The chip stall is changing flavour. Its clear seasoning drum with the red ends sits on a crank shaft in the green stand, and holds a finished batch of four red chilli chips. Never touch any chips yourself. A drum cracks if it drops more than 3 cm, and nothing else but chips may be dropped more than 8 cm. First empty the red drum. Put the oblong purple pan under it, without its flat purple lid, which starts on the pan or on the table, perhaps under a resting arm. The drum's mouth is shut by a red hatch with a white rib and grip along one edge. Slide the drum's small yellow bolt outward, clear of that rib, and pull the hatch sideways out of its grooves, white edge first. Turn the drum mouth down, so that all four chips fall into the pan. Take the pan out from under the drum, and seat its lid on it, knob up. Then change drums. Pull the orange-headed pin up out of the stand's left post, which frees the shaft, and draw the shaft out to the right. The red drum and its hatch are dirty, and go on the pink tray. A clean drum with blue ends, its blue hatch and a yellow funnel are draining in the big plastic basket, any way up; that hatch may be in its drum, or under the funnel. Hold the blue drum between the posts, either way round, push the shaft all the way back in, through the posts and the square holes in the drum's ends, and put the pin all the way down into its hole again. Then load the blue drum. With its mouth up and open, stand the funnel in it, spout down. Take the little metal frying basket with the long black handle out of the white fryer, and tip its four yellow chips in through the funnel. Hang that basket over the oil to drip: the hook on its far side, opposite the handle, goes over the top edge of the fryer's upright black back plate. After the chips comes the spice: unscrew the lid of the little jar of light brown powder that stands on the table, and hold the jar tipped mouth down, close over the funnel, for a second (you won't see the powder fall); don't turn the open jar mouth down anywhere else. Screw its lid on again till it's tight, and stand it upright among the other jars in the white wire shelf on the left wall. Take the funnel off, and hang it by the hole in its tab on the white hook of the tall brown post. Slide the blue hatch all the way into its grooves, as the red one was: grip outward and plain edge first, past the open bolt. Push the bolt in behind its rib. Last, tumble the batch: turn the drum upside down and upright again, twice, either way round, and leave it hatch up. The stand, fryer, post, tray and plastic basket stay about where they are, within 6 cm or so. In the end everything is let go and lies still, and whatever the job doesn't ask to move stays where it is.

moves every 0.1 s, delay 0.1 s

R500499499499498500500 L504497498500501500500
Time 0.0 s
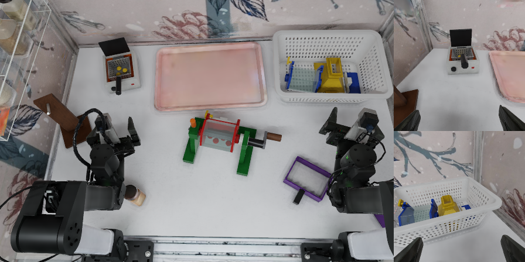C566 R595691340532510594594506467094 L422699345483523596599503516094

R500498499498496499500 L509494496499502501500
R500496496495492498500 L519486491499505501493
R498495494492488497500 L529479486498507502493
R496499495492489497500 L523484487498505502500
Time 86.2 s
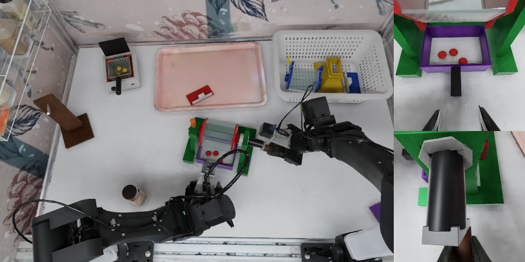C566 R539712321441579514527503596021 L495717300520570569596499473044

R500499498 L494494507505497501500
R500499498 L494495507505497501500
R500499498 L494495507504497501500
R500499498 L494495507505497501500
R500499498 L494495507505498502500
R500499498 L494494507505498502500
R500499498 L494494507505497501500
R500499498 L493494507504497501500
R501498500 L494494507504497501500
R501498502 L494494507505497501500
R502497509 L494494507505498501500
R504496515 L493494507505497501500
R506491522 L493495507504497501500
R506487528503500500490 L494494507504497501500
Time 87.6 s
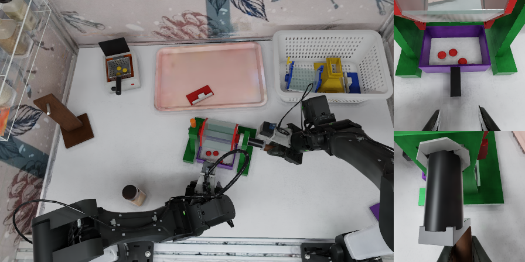C566 R539712322440579512527505596021 L495717300520570569596499473044

R506478529504500499490 L494494507505497501500
R506470528506500499490 L494494507505498501500
R505461524507500499490 L494494507505498501500
R504455519507500500490 L494494507504497501500
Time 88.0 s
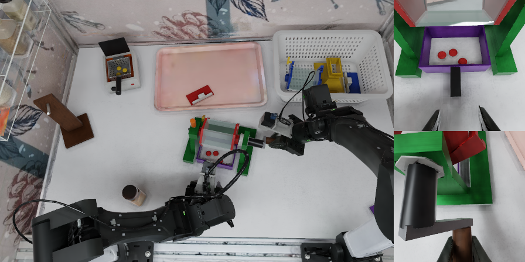C566 R541709327441580510526507596020 L495717300520570569596499473044

R501452508506500501490 L494493507504497501500
R499449498505500502490 L494493507504497501500
R497449487505500503490 L494493507505497501500
R495448478504500503490 L495493507505498501500
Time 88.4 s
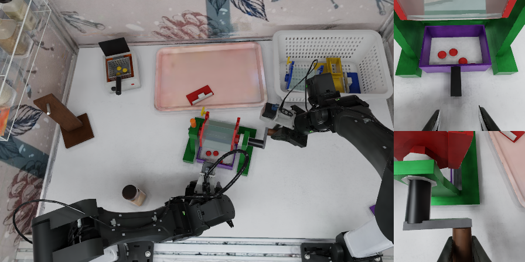C566 R541702330443582512527504596020 L495717300520570569596499472044

R494456469502500503490 L495493507505498501500
R492465464500500504490 L494493507505497501500
R492476462497500504490 L495493507505497501500
R492485462495500505490 L495493507504497501500
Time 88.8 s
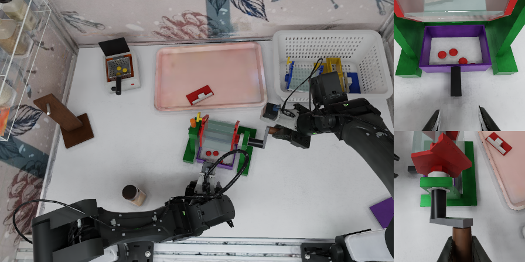C566 R540692326445581519527496596020 L495717300520570569596499472044

R493491464494500505490 L494493507505497501500
R493494465493500505490 L495493507505497501500
R492495466491499505490 L494493507505497501500
R492497466490499505490 L495493507505498501500
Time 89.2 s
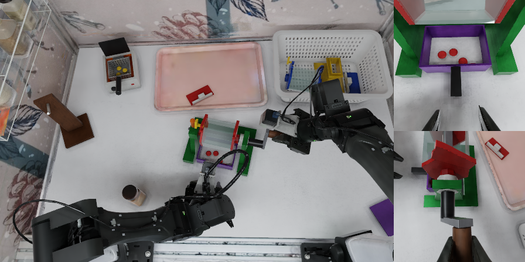C566 R540690323446581524527490596020 L495717300520570569596499472044

R493498469489499505490 L495493507505498501500
R494499469489499505490 L494493507504497501500
R494499470488499506490 L495493507504497501500
R494499471488499505490 L495493507504497501500
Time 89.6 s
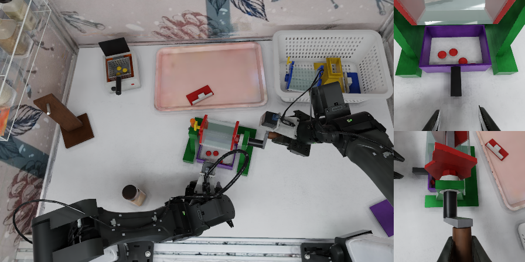C566 R539690323446580525527489596020 L495717300520570569596499472044

R494499471488499505490 L495493507505497501500
R494499471488499505490 L495493507505497501500
R495499475488499505490 L495493507505497501500
R495499478488499505490 L495493507505497501500
R495498480488499505490 L495493507505497501500
R496498482488499505490 L495494507504498501500
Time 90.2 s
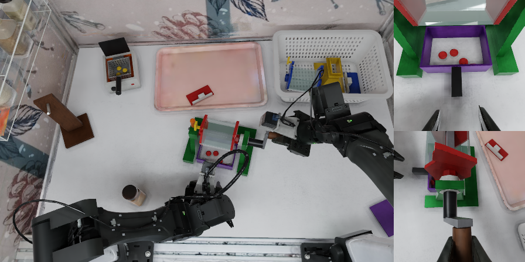C566 R539690323446580525527489596020 L494717300520569569596500473044

R497498485488499505490 L496495505503498501500
R497498487489499505490 L498496504
R498498488490499505490 L499496503
R498498486490499504490 L499497502
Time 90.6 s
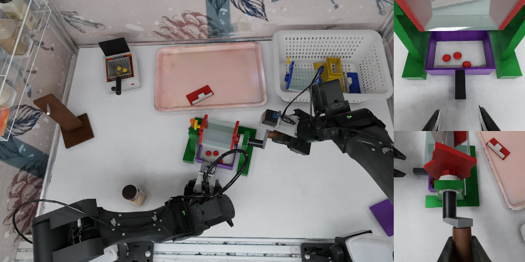C566 R539690323445580522527492596020 L494716301518568571597501475044

R497497485491499504490 L499497502
R497497485491499504531 L499497502
R497497485492499504531 L499497502
R497496486492499504525 L500497502
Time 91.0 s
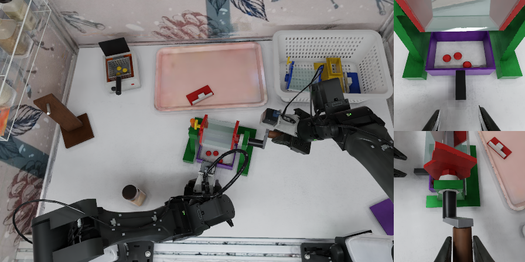C566 R539691323445581520527495596037 L494716301518568571597501475044

R497493487494499504500 L500497502
R497492487495499504500 L500497501
R498491488495500504500 L500497501
R498491488495500504500 L500497501
R497491488495499504500 L500497501
R497491488496499504500 L500497501
R497491488496499504500 L500497501
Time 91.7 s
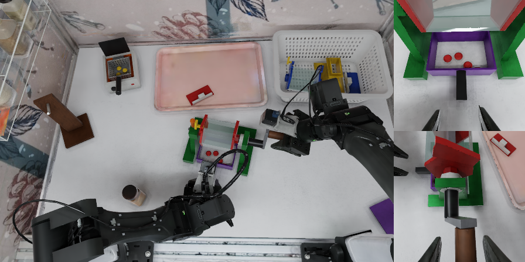C566 R539692323445581518527497596049 L493716301517568572597502475044

R497491488496499504500 L501497501
R497491488496499504500 L501497501
R497491488496499504500 L501497501
R498491490496500504500 L502497501
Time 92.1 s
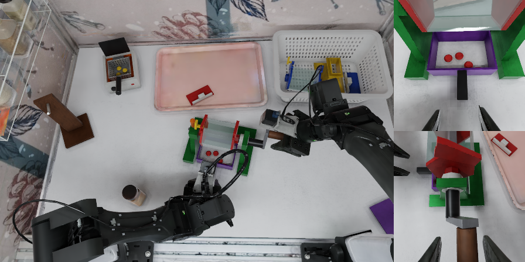C566 R539692322444581517527498596049 L493716301517568572597502475044

R499491493498500503500 L502497501
R499492496 L502497501
R499493499 L502497501
R500494500 L502497501
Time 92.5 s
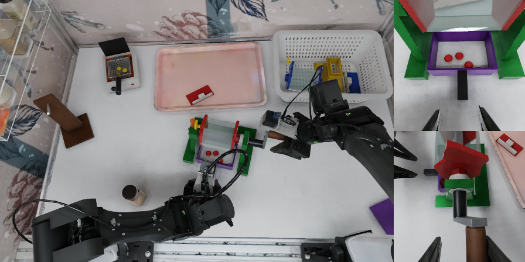C566 R539691320442580514527502596050 L493716301517568572597502475044

R500494500 L502497501
R500494500 L502497501
R500494499 L502497501
R500494500 L502498500
R500494499
R499494499
R499494499
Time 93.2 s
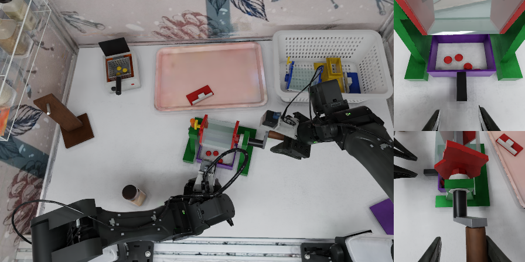C566 R539691320442580514527502596050 L493715302517567572597502475044

R500494500
R502491499 L500502501
R504489499 L501504503
R509481497 L502508508
R513477497 L503512511
R512479497 L503514509
R510482495 L505516508
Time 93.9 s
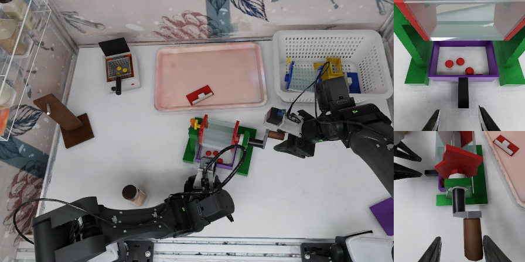C566 R541687320442580515528502596050 L493716304517566573597501477044

R508485494 L506516507499503500500
R508486495 L505517507498503499500
R507486496 L505515504498503499500
R506488496 L504515503497503499500
